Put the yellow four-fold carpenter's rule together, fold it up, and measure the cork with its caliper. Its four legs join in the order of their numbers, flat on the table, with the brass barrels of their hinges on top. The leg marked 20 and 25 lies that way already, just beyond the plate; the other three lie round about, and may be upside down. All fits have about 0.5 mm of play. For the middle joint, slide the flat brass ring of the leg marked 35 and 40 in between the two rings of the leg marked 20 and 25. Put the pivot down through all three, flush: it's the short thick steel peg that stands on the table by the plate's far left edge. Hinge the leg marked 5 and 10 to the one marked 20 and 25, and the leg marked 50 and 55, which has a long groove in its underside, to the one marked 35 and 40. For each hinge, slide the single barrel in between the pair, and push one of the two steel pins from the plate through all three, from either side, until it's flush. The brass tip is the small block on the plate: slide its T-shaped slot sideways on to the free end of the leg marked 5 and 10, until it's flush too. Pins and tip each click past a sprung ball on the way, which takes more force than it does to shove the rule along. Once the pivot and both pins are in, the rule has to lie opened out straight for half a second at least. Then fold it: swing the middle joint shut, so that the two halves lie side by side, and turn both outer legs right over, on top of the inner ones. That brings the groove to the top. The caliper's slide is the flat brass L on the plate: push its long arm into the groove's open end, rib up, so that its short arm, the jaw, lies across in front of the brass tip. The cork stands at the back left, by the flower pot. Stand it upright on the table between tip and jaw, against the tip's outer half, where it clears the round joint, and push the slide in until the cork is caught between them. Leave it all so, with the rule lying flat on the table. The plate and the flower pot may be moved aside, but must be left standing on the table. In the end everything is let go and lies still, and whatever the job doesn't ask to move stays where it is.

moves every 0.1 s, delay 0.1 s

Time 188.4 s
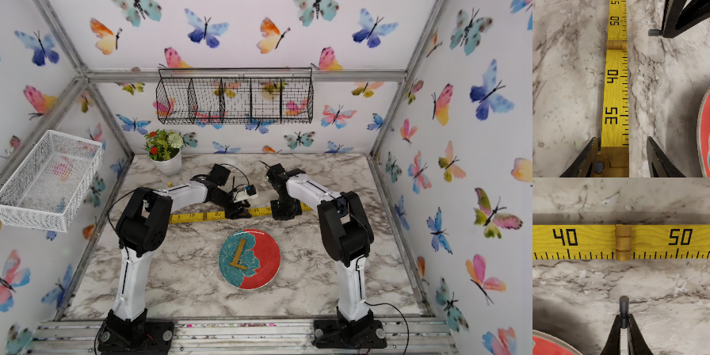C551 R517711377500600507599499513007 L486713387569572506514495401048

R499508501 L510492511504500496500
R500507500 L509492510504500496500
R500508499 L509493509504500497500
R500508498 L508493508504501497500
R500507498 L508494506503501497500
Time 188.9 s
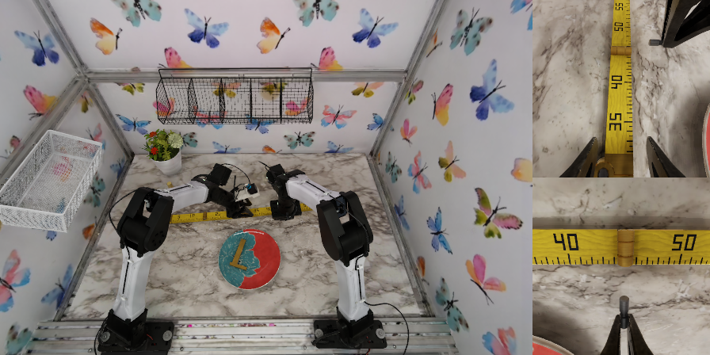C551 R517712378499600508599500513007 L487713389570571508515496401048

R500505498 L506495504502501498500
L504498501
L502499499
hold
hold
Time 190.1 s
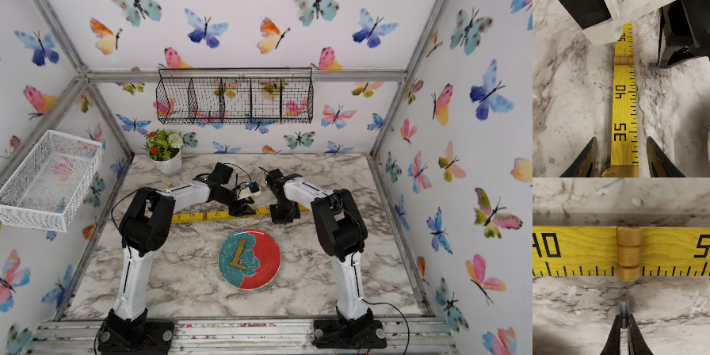C551 R517718378501600505599499514007 L489712390572569509514498401048

R499493508 L500512497500501500500
R499493508 L499513497
R499493507 L498515496
R499493507 L497514495
R499494506 L497514495
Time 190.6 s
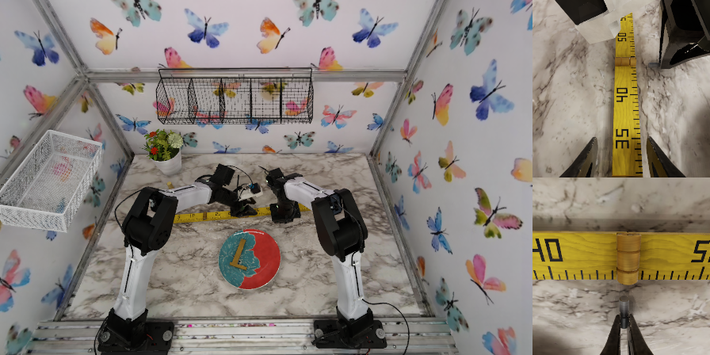C551 R517717379500600506599499514007 L490714391572568509513499401048

R499496504 L497513495
R500497501 L497511495
L497510495
L497509494
L497509494
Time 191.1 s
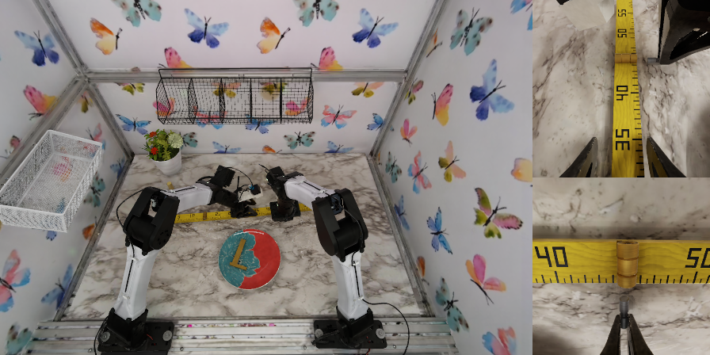C551 R517717380499600506599500514007 L490715391573568509513499401048

L497509494
L497509494
L497507495
L498504497
L499502499
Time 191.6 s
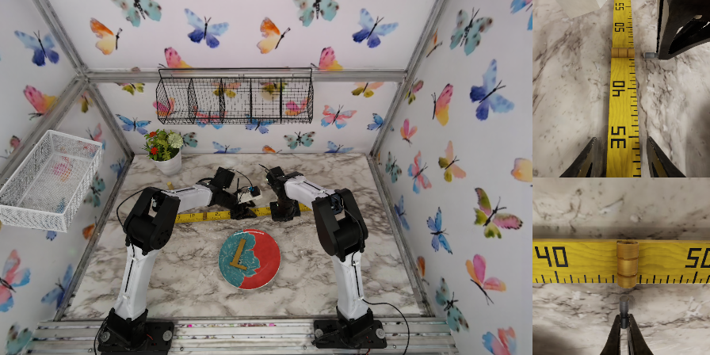C551 R517717380499600506599500514007 L490717389572569508513498401048

hold
hold
hold
R500499500500500500490 L500500500500500501460
L500500500500500501460
L500500500500500500472
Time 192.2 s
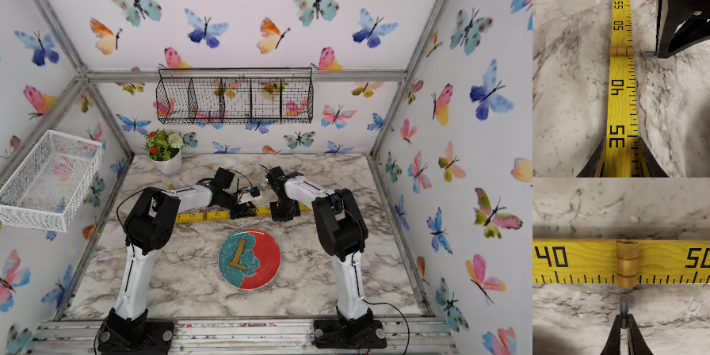C551 R517717380499600506599500514007 L490717389572569508513498401030

L499500500500500501472
L500500500500500501472
R500499503
R500498506
R500498507
R500500505
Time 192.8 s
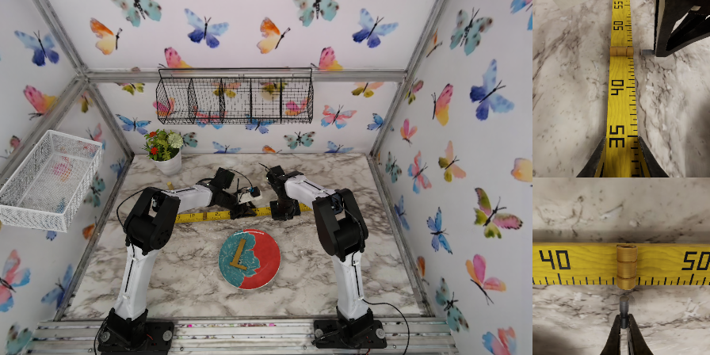C551 R516715382498600509599500513007 L490717389572569508513498401030

R501504500
R501506498
R500506498
R500506498
R500506498
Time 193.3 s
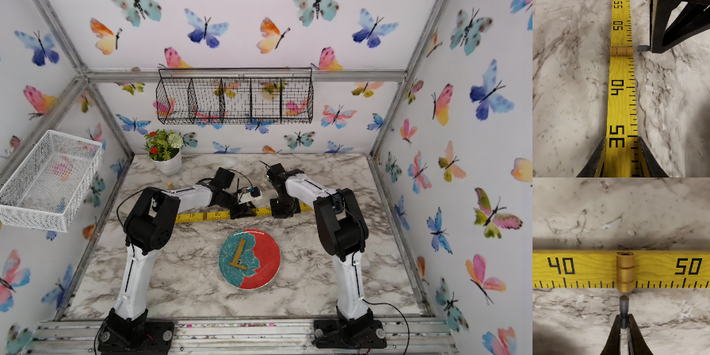C551 R516714382498600509599500513007 L490717389572569508513498401030

R500506498
R500506498
R500506499
R500505499
R500503499
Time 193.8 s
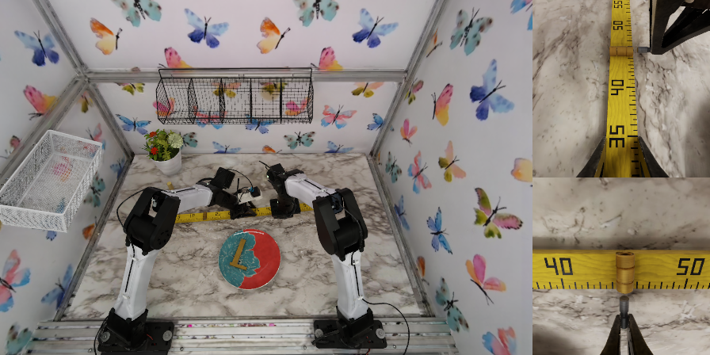C551 R517716382499600507599500513007 L490717389572569508513498401030

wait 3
R500500502
R500501504
R500501503
R500501502
hold
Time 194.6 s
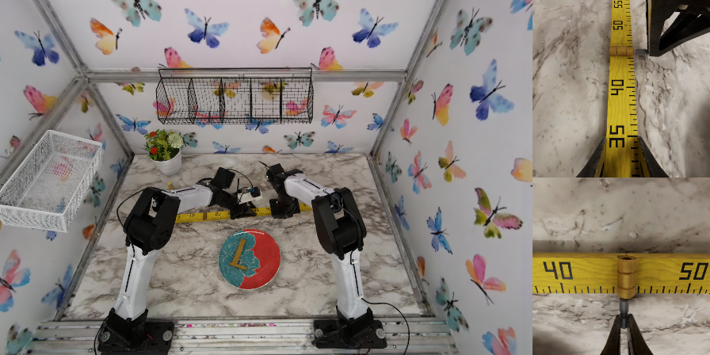C551 R516716383499600507599500514007 L490717389571569508513498401030

hold
R501501501
R501501502
hold
hold
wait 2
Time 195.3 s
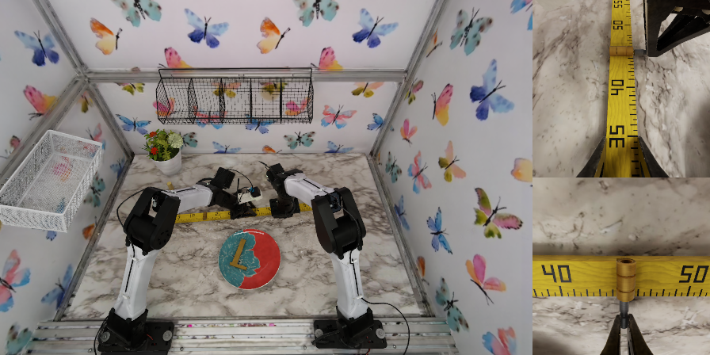C551 R516716383499600507599500514007 L490717389571570508513498401030

R500500502
R500499505
R499499507
R500500507
R500500505
R500500503
hold
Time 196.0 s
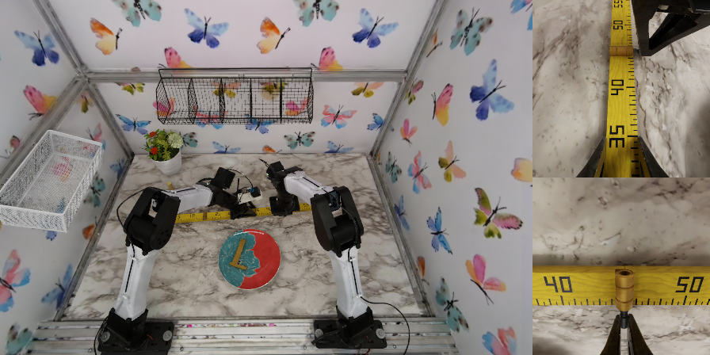C551 R516716385499600507599500514007 L490717389571570508513498401030

hold
R500500501500500500514 L499500500500500499534
R500500500500500500513 L500500500500500499534
R500500500500500500511 L500500500500500499528
hold
hold
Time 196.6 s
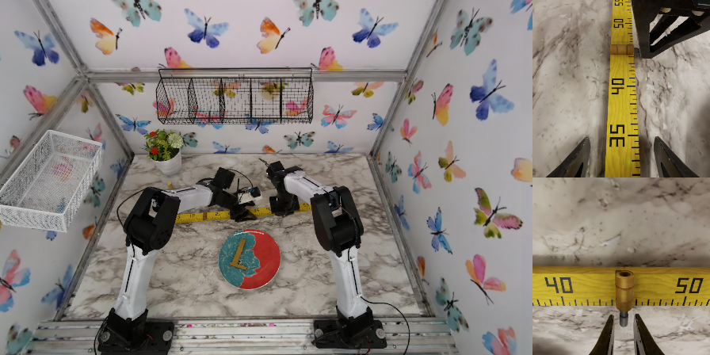C551 R516716386499600507599500514019 L490718389571570508513498401062

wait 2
L500497500
L500496500
L500491500
L500485500
R500495500 L501476499
R500489500 L501466500
R500480500 L501456502
R499473501 L502447504503500498500
R499474501500492500500 L495446501503497499500
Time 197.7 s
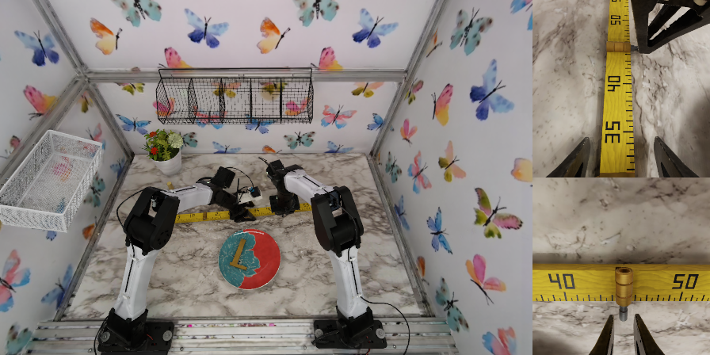C551 R516713386499600506599500514019 L489715388570572505513495401062

R500477501500484499500 L487450498502493502500
R500483501499467499540 L470461491500486507500
R500489502498454499540 L455473484497480513500
R500495504498443500535 L443482479494475517500
R499501504497436500515 L436484483494471519500
